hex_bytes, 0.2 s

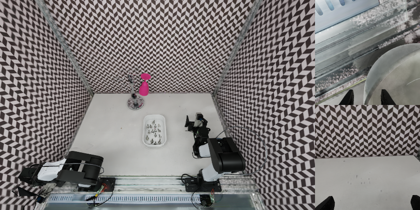R 247 732 493, 1 7 100, 100 0 -1, 91. L -552 834 147, -27 95 15, -90 -30 32, 33. Camera 878, 0 77 63, 100 0 0

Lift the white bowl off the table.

8008008008008008000007FA8088007F17E1801A4C
